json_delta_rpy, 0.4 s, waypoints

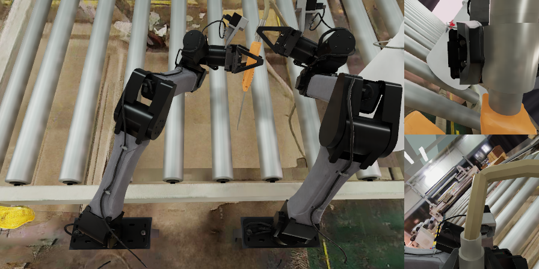R 488 -171 235, 45 89 10, 67 -26 -69, 24. L 450 -172 168, -19 -98 10, -72 21 67, 81. Camera -4 2 698, 39 -2 -92, -1 -100 2

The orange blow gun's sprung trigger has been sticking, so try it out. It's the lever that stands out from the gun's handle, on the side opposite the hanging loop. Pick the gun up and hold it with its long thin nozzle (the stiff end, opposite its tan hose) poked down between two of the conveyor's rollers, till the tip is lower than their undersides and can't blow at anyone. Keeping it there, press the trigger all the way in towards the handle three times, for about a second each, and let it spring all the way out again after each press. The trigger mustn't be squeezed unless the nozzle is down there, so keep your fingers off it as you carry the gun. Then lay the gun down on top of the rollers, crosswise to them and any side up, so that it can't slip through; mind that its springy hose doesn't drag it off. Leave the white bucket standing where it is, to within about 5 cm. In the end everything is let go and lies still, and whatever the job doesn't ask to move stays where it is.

{"right": {"position": {"x": 3.1, "y": -4.8, "z": -6.2}, "rotation": {"roll": -0.1, "pitch": -0.2, "yaw": -1.4}, "grip": 0.00}, "left": {"position": {"x": 0.0, "y": 0.0, "z": -0.6}, "rotation": {"roll": 0.1, "pitch": 0.2, "yaw": 0.0}, "grip": 1.00}}
